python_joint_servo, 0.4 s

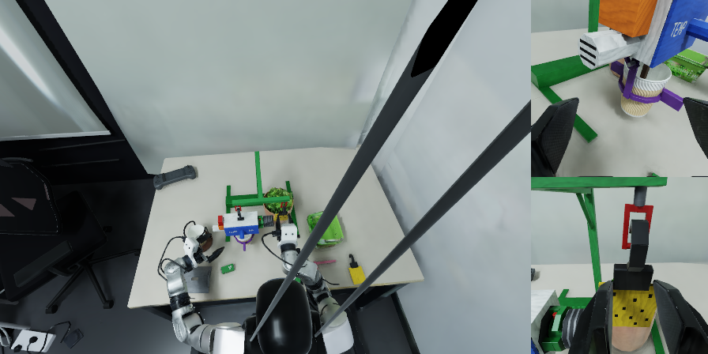R joints -49 -6 15 -37 48 63 -66, 354 -37 268, 100 2 2, 2 -100 -1, 29. L joints -22 48 20 17 -34 25 -69, 330 218 152, 64 -75 -14, -73 -66 19, 82. Camera -59 41 1023, 62 -3 -78, -6 -100 -1
right.servo_j([-0.864, -0.105, 0.263, -0.647, 0.839, 1.099, -1.147])
right.gripper.move(0.029)
left.servo_j([-0.385, 0.831, 0.343, 0.302, -0.600, 0.436, -1.202])
left.gripper.move(0.082)

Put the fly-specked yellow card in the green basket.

right.servo_j([-0.845, -0.087, 0.249, -0.692, 0.876, 1.139, -1.184])
right.gripper.move(0.000)
